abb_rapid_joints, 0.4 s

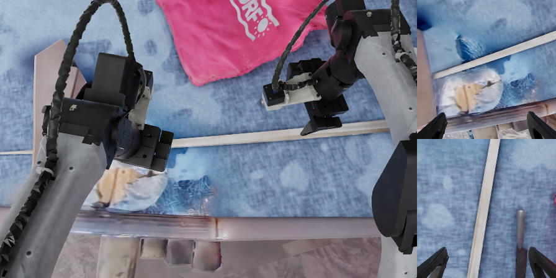R joints 2 127 114 -75 -20 -102, 436 -158 107, 2 34 -94, 97 21 9, 92. L joints -14 94 77 -55 0 4, 356 140 148, 31 -8 -95, -29 -96 -2, 92. Camera 56 31 815, 42 -2 -91, -5 -100 0
T_ROB_R: MoveAbsJ [1.5,127.0,113.9,-75.3,-19.6,-101.5], vmax, fine, tool0;
T_ROB_R: g_MoveTo 92.0;
T_ROB_L: MoveAbsJ [-13.6,93.5,77.3,-54.9,-0.1,3.6], vmax, fine, tool0;
T_ROB_L: g_MoveTo 92.3;

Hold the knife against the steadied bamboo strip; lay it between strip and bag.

T_ROB_R: MoveAbsJ [0.4,123.8,112.1,-74.2,-18.5,-102.5], vmax, fine, tool0;
T_ROB_R: g_MoveTo 92.9;
T_ROB_L: MoveAbsJ [-13.6,93.5,77.3,-54.8,-0.1,3.6], vmax, fine, tool0;
T_ROB_L: g_MoveTo 92.8;
